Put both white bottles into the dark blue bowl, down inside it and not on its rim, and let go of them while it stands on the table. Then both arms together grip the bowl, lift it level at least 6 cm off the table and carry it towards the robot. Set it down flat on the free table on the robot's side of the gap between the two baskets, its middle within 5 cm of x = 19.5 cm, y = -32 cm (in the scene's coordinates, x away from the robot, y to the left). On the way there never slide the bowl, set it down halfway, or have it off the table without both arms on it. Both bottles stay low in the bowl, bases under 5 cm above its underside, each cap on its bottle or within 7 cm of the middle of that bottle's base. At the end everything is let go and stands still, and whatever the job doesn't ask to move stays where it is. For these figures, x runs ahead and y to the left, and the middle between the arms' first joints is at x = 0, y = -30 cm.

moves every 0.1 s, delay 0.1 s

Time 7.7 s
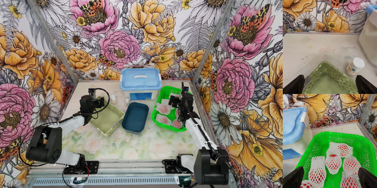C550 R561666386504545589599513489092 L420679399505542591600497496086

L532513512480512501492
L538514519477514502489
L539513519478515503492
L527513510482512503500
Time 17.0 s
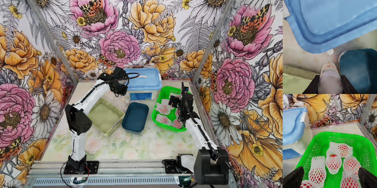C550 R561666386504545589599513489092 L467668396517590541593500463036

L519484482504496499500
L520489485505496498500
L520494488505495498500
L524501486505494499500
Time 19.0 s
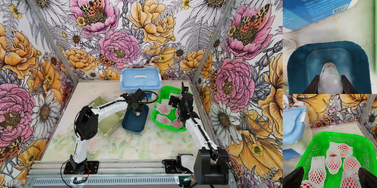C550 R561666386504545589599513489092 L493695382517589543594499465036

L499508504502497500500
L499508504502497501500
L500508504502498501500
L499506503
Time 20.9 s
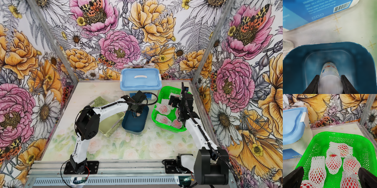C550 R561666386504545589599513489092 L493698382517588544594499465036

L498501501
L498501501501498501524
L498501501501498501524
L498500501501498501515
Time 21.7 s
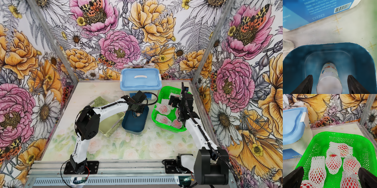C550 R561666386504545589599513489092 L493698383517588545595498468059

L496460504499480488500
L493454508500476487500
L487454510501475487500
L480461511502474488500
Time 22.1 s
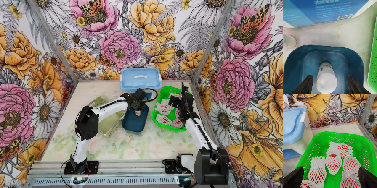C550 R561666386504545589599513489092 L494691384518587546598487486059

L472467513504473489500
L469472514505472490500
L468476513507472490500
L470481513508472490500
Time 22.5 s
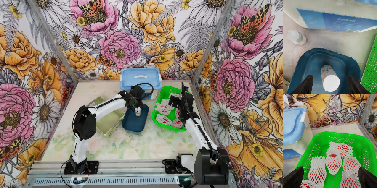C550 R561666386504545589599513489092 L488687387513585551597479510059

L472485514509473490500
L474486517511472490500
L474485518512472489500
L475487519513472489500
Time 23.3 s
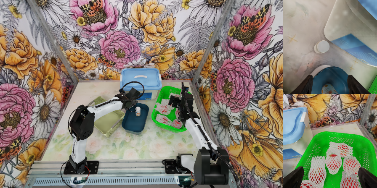C550 R561666386504545589599513489092 L476691395498577564579462549059

L484497514506486495500
L487501511504489497505
L488506509502492499505
L488508508500493500500
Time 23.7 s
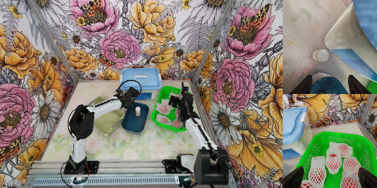C550 R561666386504545589599513489092 L475691399497574567571455554063

L487510508499494500500
L489508506500495500500
L491506506500496500500
L492507505499497500500
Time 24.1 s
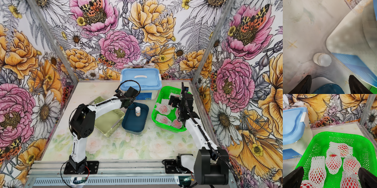C550 R561666386504545589599513489092 L473693400495575567569454557063

L492507505499497500500
L492506504499497500500
L494504502
L496503501
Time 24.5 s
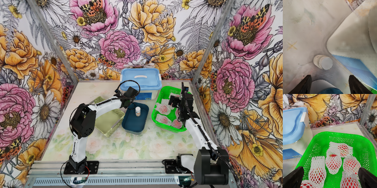C550 R561666386504545589599513489092 L472694401494575566568454557063

L496503501
L495503501
L495503500
L495503500
L495504500
L495503500
L495504500
L495504500
L495504500
L495504500
L492512505496500500500
L490519509495501499500
L490519508495501499500
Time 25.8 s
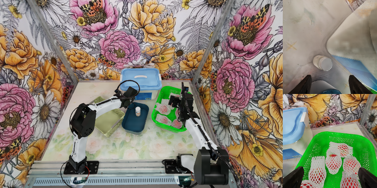C550 R561666386504545589599513489092 L471696402494576565567454559063

L496518506492506499500
L502516503490509499500
L505514503489511498500
L505510504490510498500
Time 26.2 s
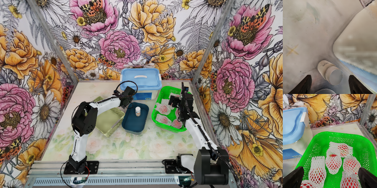C550 R561666386504545589599513489092 L469703404498581558568459560063

L505505503492509498500
L506503501493508498500
L505503501494507498500
L504504501495507499500
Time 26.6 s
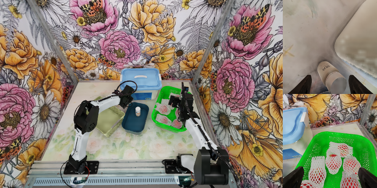C550 R561666386504545589599513489092 L470706405504585552571461559063

L502502501496505499500
L502501502497505499500
L502498502498503500495
L502496502500503500495
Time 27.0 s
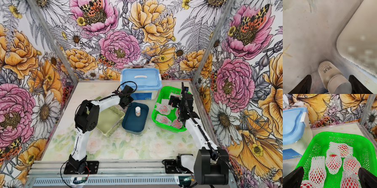C550 R561666386504545589599513489092 L470708405506587549572462558062

L502495502500502500490
L501495502500502500490
L501495502500502500490
L501496502500502500490
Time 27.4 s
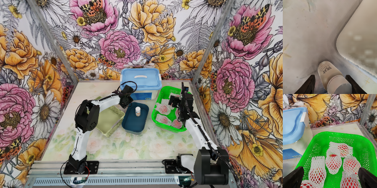C550 R561666386504545589599513489092 L470708405507587549572462558048

L501495502500501500490
L501495502500501501490
L500495502500501501490
L500495502500501501490
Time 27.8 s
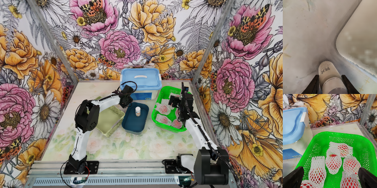C550 R561666386504545589599513489092 L470708405507587549573462558033

L500496502500501500490
L501495502500501500495
L501496502500501501495
L501496502500501501495
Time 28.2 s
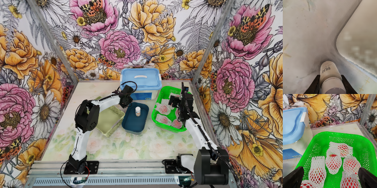C550 R561666386504545589599513489092 L470708405507587549573462558032

L501495502500501500505
L500495502
L500495502
L501495502
L501495502
L497486501503497502500
L494476500505493504500
L492465497509488508500
L490454495512483511500
L494434487515486513500
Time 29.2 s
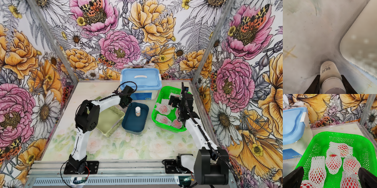C550 R561666386504545589599513489092 L468708403497586550570466563032

L496415482518489513500
L493424486515492509500
L493423479510499506500
L495427470504507505500
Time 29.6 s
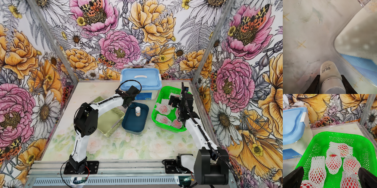C550 R561666386504545589599513489092 L471692398487579560571465562032

L498439460497511505500
L505447456494514503500
L510459457493515502500
L513478456489515502500
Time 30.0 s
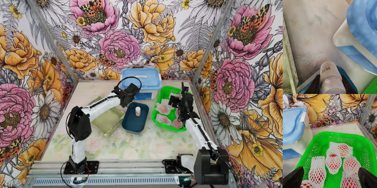C550 R561666386504545589599513489092 L472679388491581558577469555032

L515490455487515503500
L516493458488514502500
L519499461489514502500
L519505465489514502500
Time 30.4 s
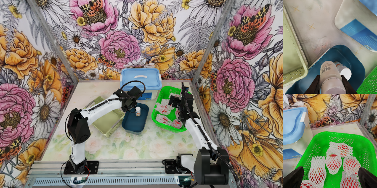C550 R561666386504545589599513489092 L478681376495588547585479548032

L520512467489515503500
L513510476492511503500
L510521480493511505500
L507532483493512507500
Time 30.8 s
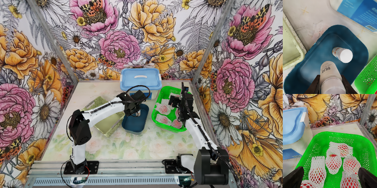C550 R561666386504545589599513489092 L483684369500591541590482540032

L509540483493514507500
L510532487495512505500
L509527491497512504500
L508521496499511502500
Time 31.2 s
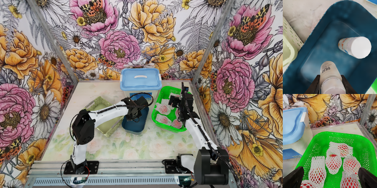C550 R561666386504545589599513489092 L485696364498594535595491531032

L505520497500511502500
L505518497499509503500
L505515497500508502500
L505512498500506501500
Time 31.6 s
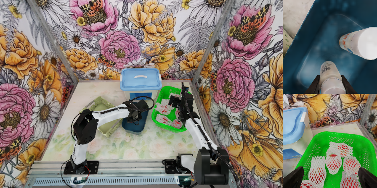C550 R561666386504545589599513489092 L486703364498594535597493524032

L503510497500505501500
L502508497500504501500
L502506497500503501500
L501507497499503501500
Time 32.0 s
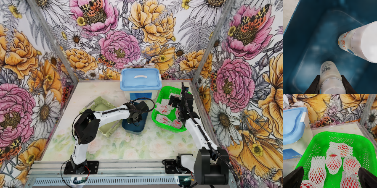C550 R561666386504545589599513489092 L486706364499594535597492522032

L501508497
L501509497
L500507497
L500504497
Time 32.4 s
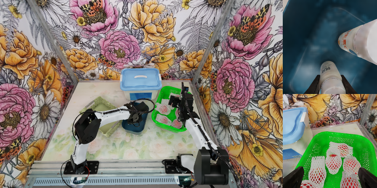C550 R561666386504545589599513489092 L486708364500594535597492521032

L500501497
L500500497
L499500496
L499500496
L499500496
L499500496
L499500496
L499500496
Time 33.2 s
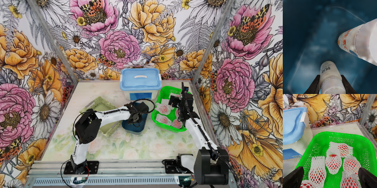C550 R561666386504545589599513489092 L487708364500594535597492521032

L499500497
L499500497
L499500497
L499500497499500501522
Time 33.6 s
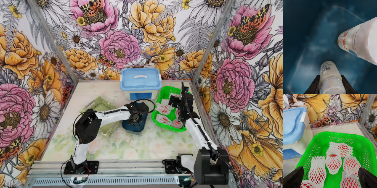C550 R561666386504545589599513489092 L487708364500594535598492520032

L499500497499500501522
R487502493497500500500 L499499498500500501514
R474505486495501499500
R471505483494501499500 L498499500
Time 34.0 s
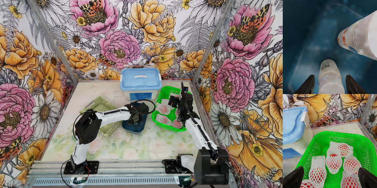C550 R557668385502547588599512491092 L487708363500594535598493519053

R472504479493504499500 L498488500500502501500
R477506478492507499500 L498478500499504502500
R474506476491508499500 L499467501499506502500
R481502481493508500500 L502465503500506500500
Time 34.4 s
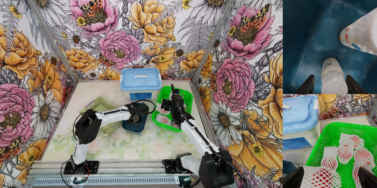C550 R544670379500553585599510493092 L486706362498594533599497516053

R483501481493509499500 L500459506501508499500
R482503480492510499500 L496454507501511499500
R475506477490510498500 L495445510502513498500
R482508482491509498500 L496447511503510496500
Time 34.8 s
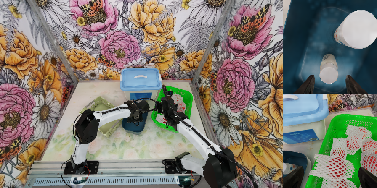C550 R533670373502559581599510491092 L487699363500595531600499505053

R485510481490510497482 L489455520504511496495
R484511479490511497482 L482467526503513497495
R476510477489510497490 L477473533503515497490
R483509481491509497500 L482474529504512496491
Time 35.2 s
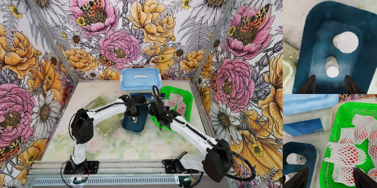C550 R522673368504567574599509487074 L482693369503595531600498495046

R487512481492510497474 L487479525505512495490
R486515480492510497474 L491484523506512495490
R479517478491509497486 L490491524506512495490
R484514483493507497500 L492492520506509496492
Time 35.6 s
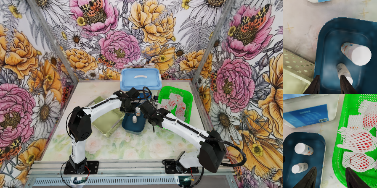C550 R512677362506574567598507483049 L477693375507595530599498483031

R492518486494507497483 L492492520506507496494
R498521489496507497483 L497489517506506495500
R497522491496506497491 L498490515505505495500
R497522491496504497500 L497490514505504495500
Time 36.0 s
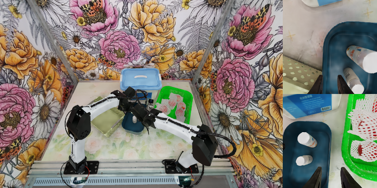C550 R507683359508578562597507479032 L474695378509595530597498477025

R501516494497504497500 L498489512505502496500
R503515495498503497500 L499489511505502496500
R503516495498502497500 L499488511505501496500
R502518495497502497500 L498489511505501496500
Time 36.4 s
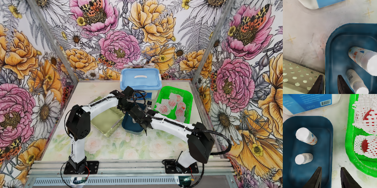C550 R506686358509579561597507477032 L473696380510595530597498474025

R503519494497502497500 L497490511504500496500
R503517495497501497500 L498489510504500496500
R503517494497501497500 L500488509504500496500
R502516495497501497500 L501488509504499496500
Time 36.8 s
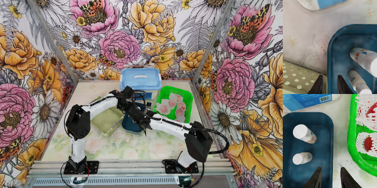C550 R506689358510580560597507476032 L472696381510595530596498473025

R503516494497501497500 L501488508504499496500
R504514494497501497500 L501488508504499496500
R505511495498501497500 L501488508504499496500
R505510495498501497500 L501488508504499496500
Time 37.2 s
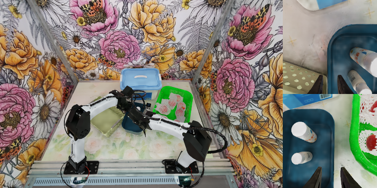C550 R505690357509580559597507476032 L472696380510595530596498472025

R505510495498501496500 L500488508504499496500
R506510495498501496500 L500488508504498496500
R506509495498500496500 L500488507504498496500
R506509495498500496500 L500489506504499497500
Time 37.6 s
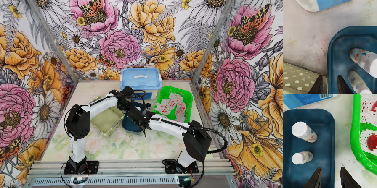C550 R505691357509580559597507475032 L472696381511595530596498473025

R506509495498500496500 L500489506503499497500
R506508495498500496500 L500489505503499497500
R506508495498501496500 L500488505503499497500
R506508495498501496500 L500488505503499497500
R506508495498500496500 L500489505503499497500
R506508495498500496500 L500488505503499497500
R506508495498500496500 L500489505503499497500
R506508495498500496500 L500488505503499497500
R507518499498501496500 L501497510503499497500
R506525502498501496500 L501504513503498497500
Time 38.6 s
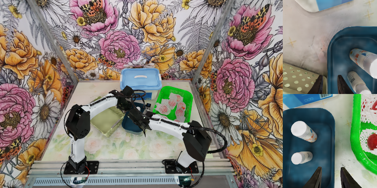C550 R505692357509580559597507475032 L472696381512595530596497473025

R505524504499501497500 L501506514503498497500
R502520505 L501512511502499498500
R501515506 L501516509
R502514505 L501518507
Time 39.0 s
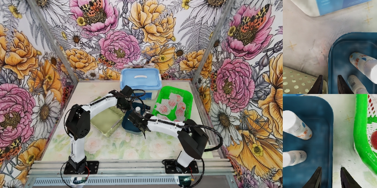C550 R505699357511581558597505475032 L473698383513594533596496473025

R503513505 L501515507
R504512504 L501512507
R504511504 L501510507
R504511503 L500511506
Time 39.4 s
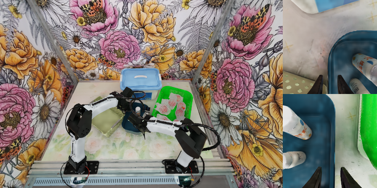C550 R505702357510581558597506475032 L473701384513594532596496473025

R505510503 L500512506
R505510503 L500512506
R505507503 L500509506
R505505503 L500506506
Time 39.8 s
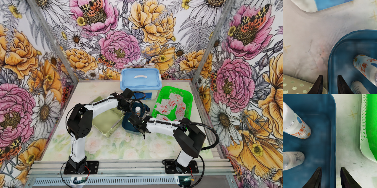C550 R505705357510581558597506475032 L473703384513594532596496473025

R505504503 L499505505
R506503502 L499504505
R506503502499501497500 L499505505
R506503502499501497500 L499504505
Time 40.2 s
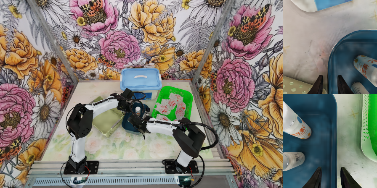C550 R505705357510581558597506475032 L473704384513594533596496473025

R506503502499501497500 L499504505
R506503502 L499504505
R506502502 L499504505
R506502502 L499504505
R506502502 L499504504
R506502502 L500504504
R506502502 L500504504
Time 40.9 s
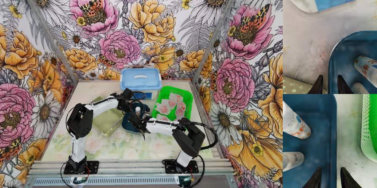C550 R505705357510581558597506475032 L473704384513593533596496473025

R505501502 L500503503
R504500501 L500503503
R503500500 L500502503
R502499500 L500502503
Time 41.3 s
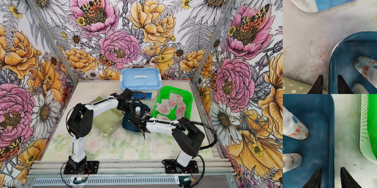C550 R506706358511581558596505474032 L473704384513593533596496473025

R502499500 L500502503
R502499500 L500502503
R502499500 L500502503
R502499500 L500502503
R502499500 L500501502
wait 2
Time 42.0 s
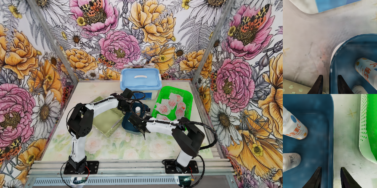C550 R506706358512581557597504474032 L473705385514593533596495473025

R501499501
R500499501501500500492 L500500500500499500492
R500499501501500500492 L500501500500499500492
R500499501501500500484 L500500500500499500486
R500500501501500500484 L500500500500499500488
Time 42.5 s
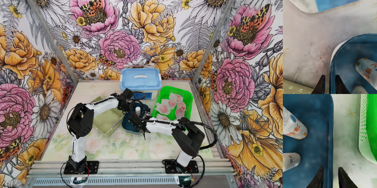C550 R506706358512581557597504475019 L473705385514593533596495473012

R500500501501500500487 L500499500501499500491
R500500501501500500491 L500499500501499500495
R501500501501500500494
L497500499
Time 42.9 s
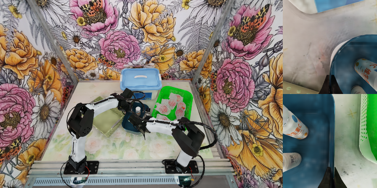C550 R506706358511581558596506473004 L473705386515593533597493475003

R502501499 L497500498501500503500
R502501497499498497500 L497500498501500503497
R502501497499498497497 L497500498501500503497
R502501497499498497497 L497500498501500503497
R502501497499498497497 L497500498501500503497
R502501498499498497497 L497500498501500503497
R502501498499498497497 L497500498501501503497
R502501498500498497497 L497500498501501503497
R502501498500498497497 L497500498501500503497
R502501498500498497497 L497500498501500503497
R502501498499498497497 L497500498501500503497
R503497498499498497497 L497497498501501503497
R502494498499498498497 L497494498
R501491498 L497490499
R501488498501498499497 L497487499502500502497
R501487498 L497485499
R502485499 L497484499503501501497
